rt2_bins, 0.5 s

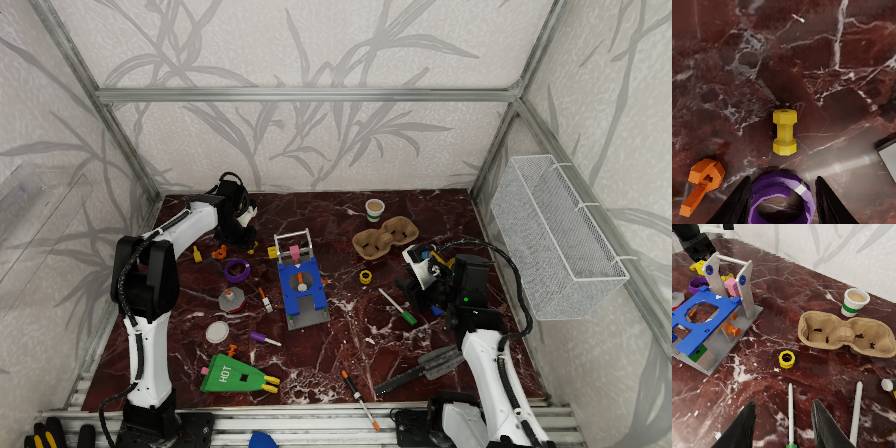R 288 -236 187, 68 54 -50, 63 -78 2, 42. L 476 201 63, 24 -8 -97, -32 -95 0, 46. Camera -121 -72 892, 63 0 -78, -1 -100 0

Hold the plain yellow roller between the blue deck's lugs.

0 129 115 132 128 128 129 142 128 128 128 128 128 128 129
